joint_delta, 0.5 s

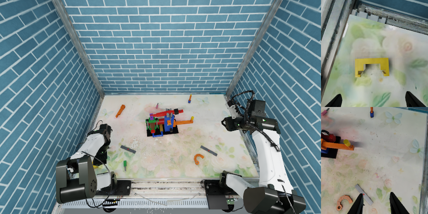R joints -15 62 68 -61 -18 -23, 274 -321 257, 59 15 -79, 23 -97 0, 35. L joints 10 73 38 -58 -29 -99, 147 413 71, -14 47 -87, 95 30 1, 83. Camera -123 35 861, 64 0 -77, 0 -100 -1

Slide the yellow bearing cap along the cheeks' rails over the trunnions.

R500500500500500500499 L500500498493494499501
